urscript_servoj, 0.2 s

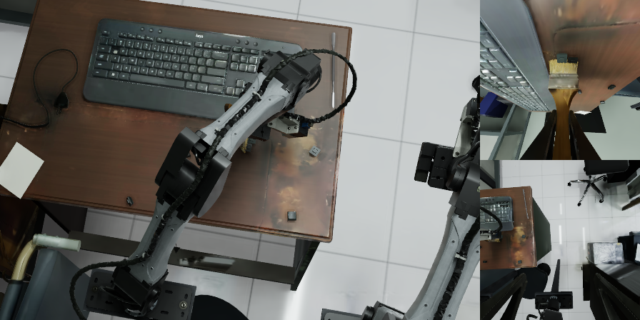R joints -14 78 98 -84 -6 -11, 275 -280 312, 45 -1 -89, -3 -100 -1, 93. L joints -29 128 111 -86 -21 58, 363 96 102, 0 41 -91, -100 0 0, 20. Camera -141 7 1467, 30 5 -95, 17 -99 0
servoj([-0.2406, 1.3530, 1.7029, -1.4637, -0.1041, -0.1836]) # right
rq_move(0) # right
servoj([-0.5075, 2.2264, 1.9391, -1.5052, -0.3635, 1.0197]) # left
rq_move(199) # left

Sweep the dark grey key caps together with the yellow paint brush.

servoj([-0.5285, 2.2288, 1.9862, -1.5359, -0.3267, 0.9490]) # left
rq_move(255) # left
